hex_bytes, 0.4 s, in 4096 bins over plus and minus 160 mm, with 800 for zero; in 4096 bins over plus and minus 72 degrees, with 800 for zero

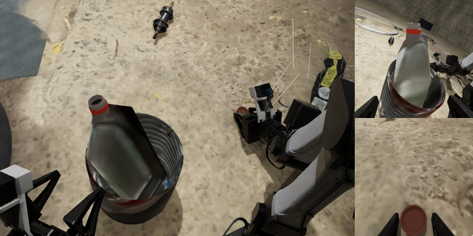R 284 700 453, -34 55 77, 92 1 40, 46. L -92 497 162, 48 11 87, 82 -41 -40, 95. Camera 717, 12 85 51, 99 -14 0

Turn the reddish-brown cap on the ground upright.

8068038037FF801800B2B800800800800800800000
